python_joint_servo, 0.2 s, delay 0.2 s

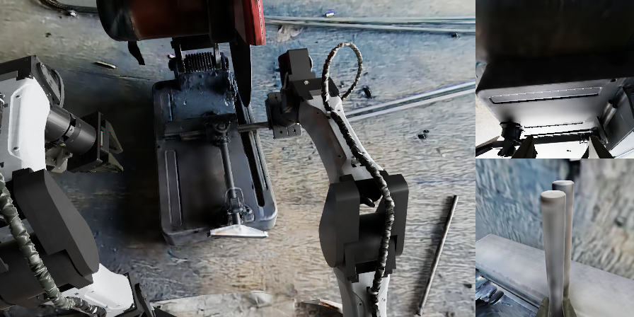R joints 30 141 130 -50 -8 90, 501 105 92, 33 35 -87, -76 -44 -47, 11. L joints 44 90 79 -81 23 -75, 238 348 180, 26 -29 -92, 86 50 8, 40. Camera -3 3 742, 49 19 -85, 36 -93 0
right.servo_j([0.519, 2.467, 2.261, -0.878, -0.141, 1.567])
right.gripper.move(0.011)
left.servo_j([0.765, 1.567, 1.387, -1.408, 0.397, -1.316])
left.gripper.move(0.040)

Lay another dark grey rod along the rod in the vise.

right.servo_j([0.518, 2.473, 2.263, -0.874, -0.141, 1.567])
right.gripper.move(0.022)
